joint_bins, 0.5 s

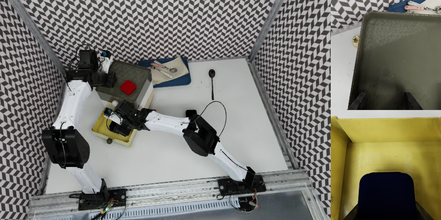R joints 57 140 116 -26 -5 -6, 323 230 52, 27 58 -77, 91 -42 0, 57. L joints -6 105 102 -48 9 12, 484 239 221, 59 -21 -78, -35 -94 -1, 43. Camera -116 29 942, 49 -3 -87, -9 -100 -2

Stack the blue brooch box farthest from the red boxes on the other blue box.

128 129 121 137 128 128 44 128 128 128 128 128 128 119
